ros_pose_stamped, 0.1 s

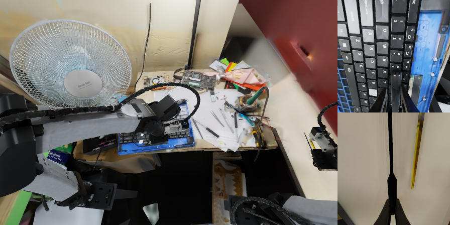R 170 -534 25, 1 -20 -98, 3 -98 20, 8. L 246 50 30, 20 -12 -97, -96 -22 -17, 22. Camera 27 -15 590, 50 8 -86, 9 -100 -4
right_pose: {position: {x: 0.1701, y: -0.5336, z: 0.0249}, orientation: {x: 0.995, y: 0.014, z: 0.005, w: 0.102}}
right_gripper: {position: 0.0085}
left_pose: {position: {x: 0.2462, y: 0.0501, z: 0.0303}, orientation: {x: -0.773, y: 0.623, z: -0.118, w: 0.015}}
left_gripper: {position: 0.0218}

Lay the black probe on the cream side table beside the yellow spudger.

right_pose: {position: {x: 0.1671, y: -0.5338, z: 0.0173}, orientation: {x: 0.995, y: 0.017, z: 0.001, w: 0.102}}
right_gripper: {position: 0.0000}
left_pose: {position: {x: 0.2453, y: 0.0509, z: 0.0198}, orientation: {x: -0.779, y: 0.618, z: -0.105, w: 0.015}}
left_gripper: {position: 0.0000}
